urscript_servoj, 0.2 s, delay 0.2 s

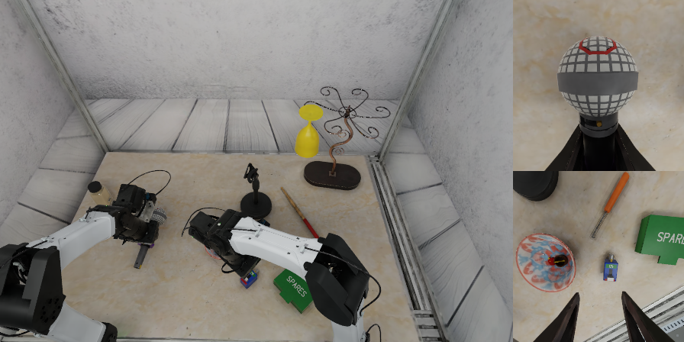R joints 58 107 86 -69 14 99, 220 -30 114, 21 -11 -97, -65 -75 -6, 57. L joints -6 89 52 -34 1 1, 325 269 65, 33 -5 -94, -13 -99 0, 31. Camera -131 -80 895, 66 2 -75, 2 -100 -1
servoj([1.0190, 1.8639, 1.5061, -1.1986, 0.2456, 1.7257]) # right
rq_move(104) # right
servoj([-0.1071, 1.5584, 0.9101, -0.5907, 0.0106, 0.0180]) # left
rq_move(172) # left

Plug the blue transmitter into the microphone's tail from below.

servoj([1.0030, 1.8933, 1.4610, -1.1880, 0.1732, 1.7798]) # right
rq_move(106) # right
rq_move(211) # left
